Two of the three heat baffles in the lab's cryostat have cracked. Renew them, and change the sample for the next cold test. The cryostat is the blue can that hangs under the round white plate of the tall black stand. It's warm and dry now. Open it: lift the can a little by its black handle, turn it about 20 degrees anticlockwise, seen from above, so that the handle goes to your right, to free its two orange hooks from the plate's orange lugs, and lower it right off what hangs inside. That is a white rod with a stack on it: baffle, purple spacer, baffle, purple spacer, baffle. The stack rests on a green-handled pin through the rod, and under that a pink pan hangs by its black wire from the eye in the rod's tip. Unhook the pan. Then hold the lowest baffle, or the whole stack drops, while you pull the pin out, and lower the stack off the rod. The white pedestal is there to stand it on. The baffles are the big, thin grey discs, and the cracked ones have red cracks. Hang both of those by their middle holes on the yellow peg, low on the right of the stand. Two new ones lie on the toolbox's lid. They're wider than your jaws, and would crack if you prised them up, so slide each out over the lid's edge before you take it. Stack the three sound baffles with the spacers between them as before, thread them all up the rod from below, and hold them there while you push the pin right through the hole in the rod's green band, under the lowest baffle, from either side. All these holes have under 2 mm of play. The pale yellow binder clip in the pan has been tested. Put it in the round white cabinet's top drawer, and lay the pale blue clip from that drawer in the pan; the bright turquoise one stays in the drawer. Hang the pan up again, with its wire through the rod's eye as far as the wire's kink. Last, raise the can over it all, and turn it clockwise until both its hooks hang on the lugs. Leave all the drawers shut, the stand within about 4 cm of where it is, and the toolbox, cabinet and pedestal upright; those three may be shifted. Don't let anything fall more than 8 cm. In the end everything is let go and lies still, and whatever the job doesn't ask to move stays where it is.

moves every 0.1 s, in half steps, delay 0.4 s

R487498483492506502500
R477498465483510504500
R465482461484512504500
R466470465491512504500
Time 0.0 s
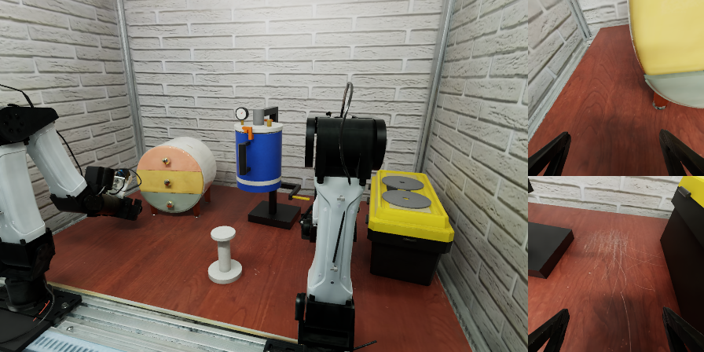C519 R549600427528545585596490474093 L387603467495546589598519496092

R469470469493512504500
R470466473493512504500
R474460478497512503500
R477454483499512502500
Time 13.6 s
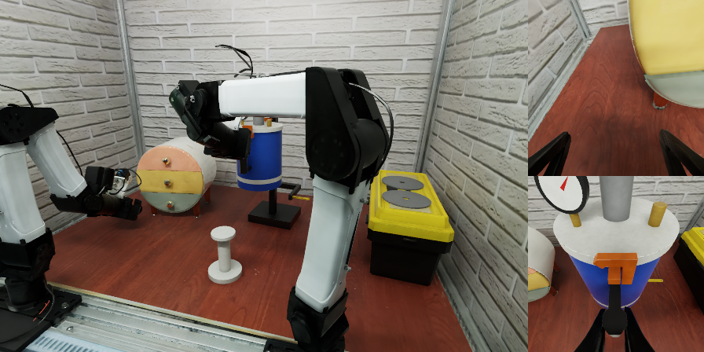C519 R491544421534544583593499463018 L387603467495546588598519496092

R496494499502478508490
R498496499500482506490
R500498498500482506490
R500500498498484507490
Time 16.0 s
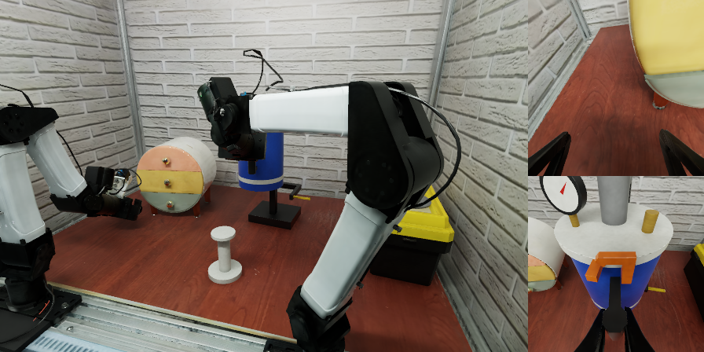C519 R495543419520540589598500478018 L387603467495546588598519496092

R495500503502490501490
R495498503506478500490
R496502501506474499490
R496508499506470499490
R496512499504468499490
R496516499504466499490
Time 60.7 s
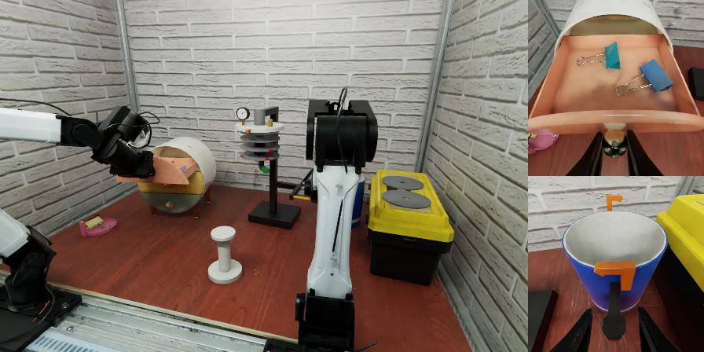C519 R559586449543542580588501453045 L420565442508558581599500490023

L512506497495506497500
L512506497495506497500
L502506477491504498500
L495504456488502501500
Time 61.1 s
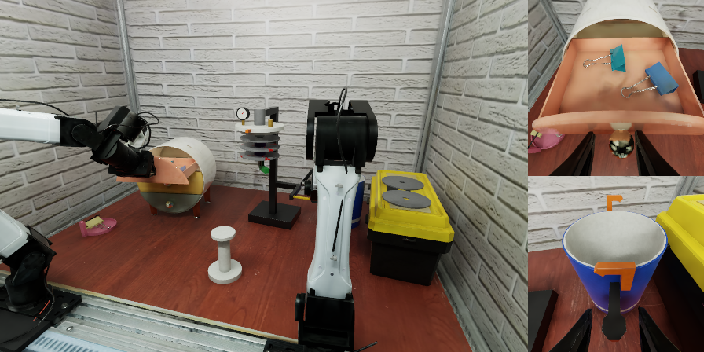C519 R559586449543542580588501453045 L418565442505556582600502493041

L477504444485498498500
L466498441484496496500
L444498450483488490500
L434506453478486487500
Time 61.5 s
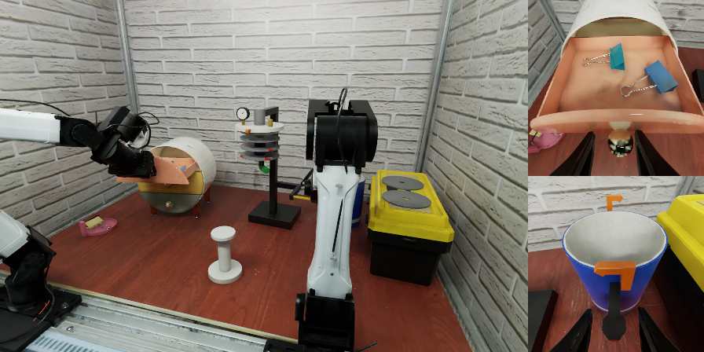C519 R559586449543542580588501453045 L418565441506558581600502492041

L439508464480484487500
L448510474481486488500
L456514482481486488500
L453516487479482489500
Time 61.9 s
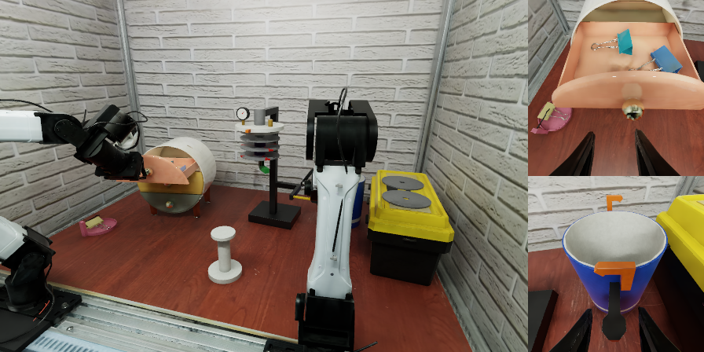C519 R559586449543542580588501453045 L413565434506562578600498494041

L455512493481480488500
L460508496482482488500
L465502499484482487500
L469502502484484487500
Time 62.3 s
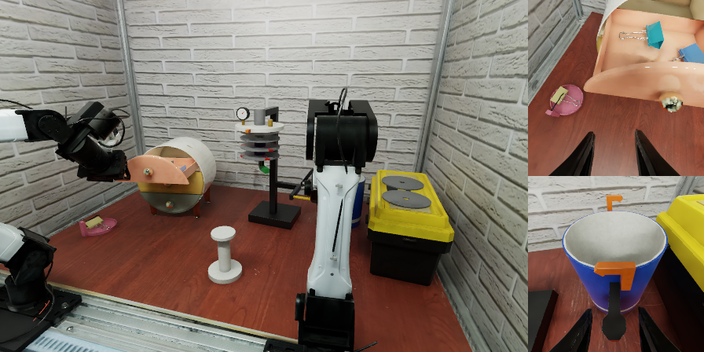C519 R559586449543542580588501453045 L403566431501567574600493505041

L469506506484482487500
L465510509482480486500
L469512510482480488508
L475508508484484487508
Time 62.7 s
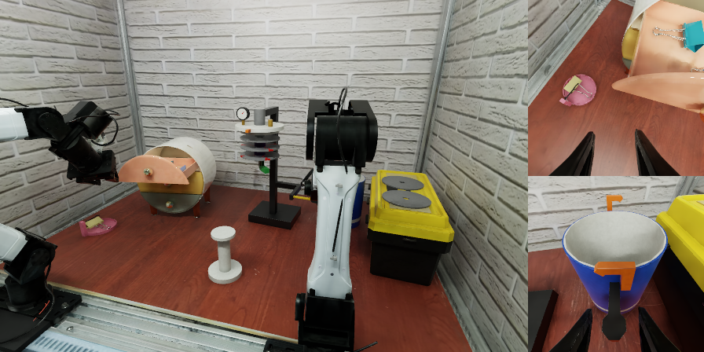C519 R559586449543542580588501453045 L396567432495572569598490517041

L478510512484482487500
L470512514482478486500
L471514516482478486500
L474514513484480486500
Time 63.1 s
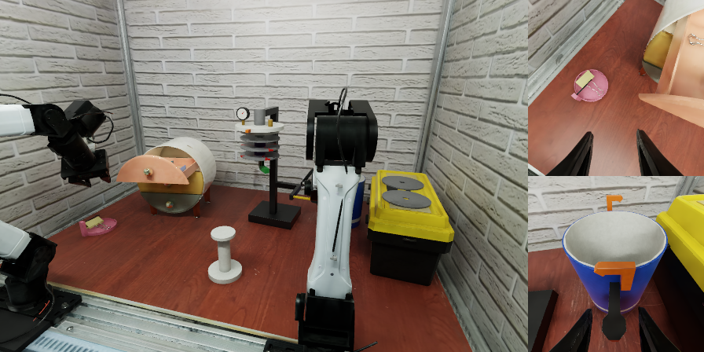C519 R559586449543542580588501453045 L388569434489578562594487532046

L478514512484482486507
L479516514484482486507
L477518516483478484500
L475522517481478484500
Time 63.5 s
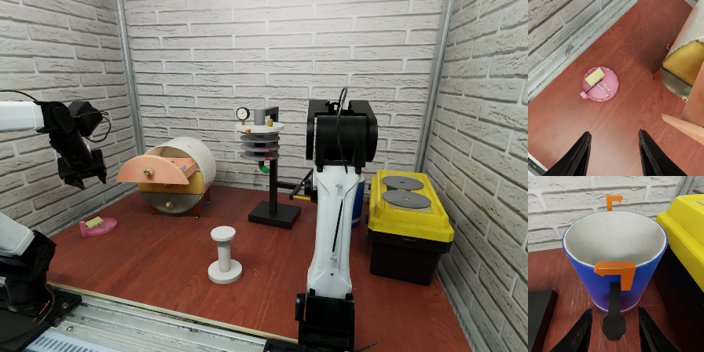C519 R559586449543542580588501453045 L382572437486583554588486545049

L479520516483478484500
L483520515484480486500
L486524516483478484500
L482528519481476484500
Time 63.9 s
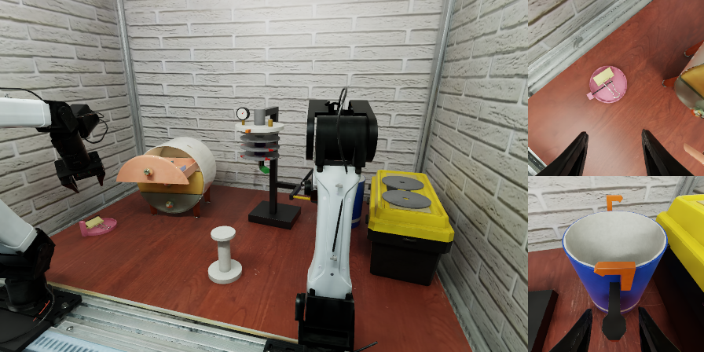C519 R559586449543542580588501453045 L376575440484588545582486556055

L484528519481476484508
L487526516482478486508
L490528517482478486505
L488532519480474485500
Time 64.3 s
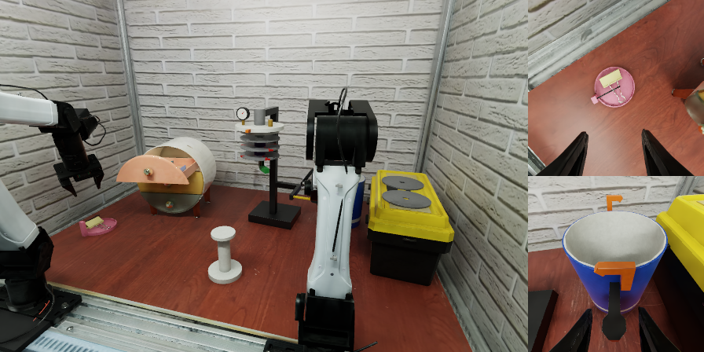C519 R559586449543542580588501453045 L372580443485592536574486566055

L490536519480474485500
L491538515480474485500
L495536512480476485500
L495534512480474485500
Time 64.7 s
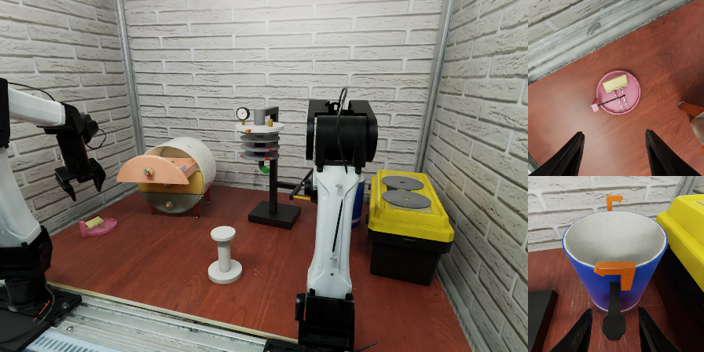C519 R559586449543542580588501453045 L368584448486595527565488575063

L493536514480474485500
L497538511478474485500
L498534507480476487500
L501528504482480488500
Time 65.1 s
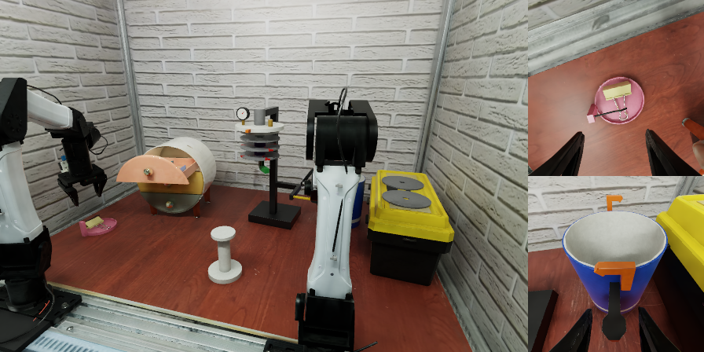C519 R559586449543542580588501453045 L366590452488598518555492583063

L500522500485486489500
L500516500485488491500
L501516498486490493500
L503518497486492493500
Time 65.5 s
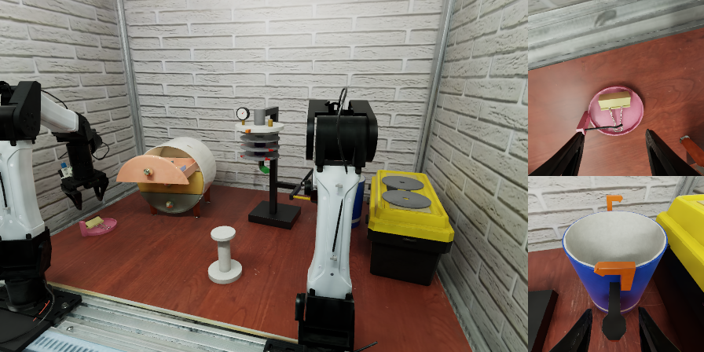C519 R559586449543542580588501453045 L364596456491599510545495589063

L503518495486492493500
L501518496486492493500
L502514491488492493500
L505510486488494493500
